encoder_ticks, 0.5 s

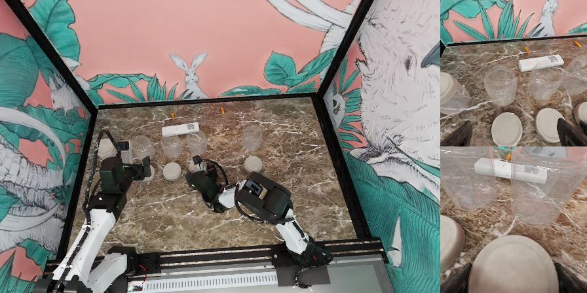R joints 55 123 58 34 31 16, 365 59 28, 84 29 -46, 34 -94 2, 82. L joints -10 59 37 -8 -2 -1, 342 272 192, 86 -6 -51, -7 -100 1, 89. Camera -82 -28 992, 49 -1 -87, -6 -100 -2
2673,3449,2708,2433,2405,2232,82,1933,2720,2470,1955,2026,2032,89

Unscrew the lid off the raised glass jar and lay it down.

2673,3485,2708,2472,2423,2241,68,2097,2831,2241,2380,2055,2063,91
